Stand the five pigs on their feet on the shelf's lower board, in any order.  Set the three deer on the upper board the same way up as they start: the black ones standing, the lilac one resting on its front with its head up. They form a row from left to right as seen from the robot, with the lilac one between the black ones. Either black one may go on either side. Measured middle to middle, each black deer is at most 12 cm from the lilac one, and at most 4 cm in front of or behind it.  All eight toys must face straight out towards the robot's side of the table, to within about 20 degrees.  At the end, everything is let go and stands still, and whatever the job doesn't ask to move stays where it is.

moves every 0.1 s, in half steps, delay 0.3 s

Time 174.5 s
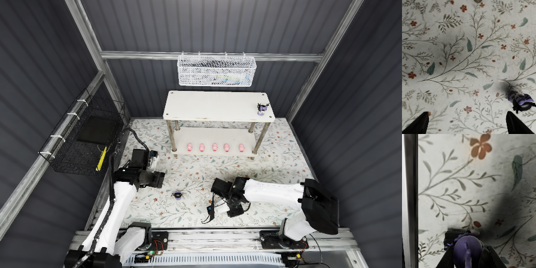C550 R538712311502600501476499597034 L449688338509590542598501478082

R495480502503648503500
R495480502503658503500
R494480505503646503500
R494480505503634503500
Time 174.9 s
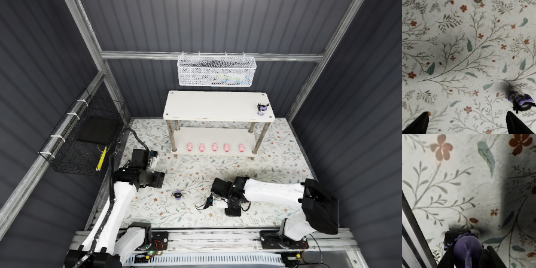C550 R539712312504600500527499596034 L449688338509590542598501478082

R494486505504592505500
R494494505504558505500
R492498506504530505500
R494502505502518505500
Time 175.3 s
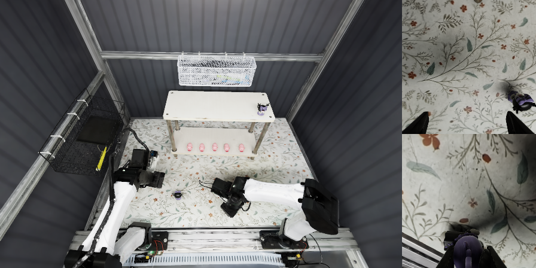C550 R540712312505600498579497561034 L449688338509590542598501478082

R495506504502510504500
R496512502502508504500
R496508502502504504500
R496506502
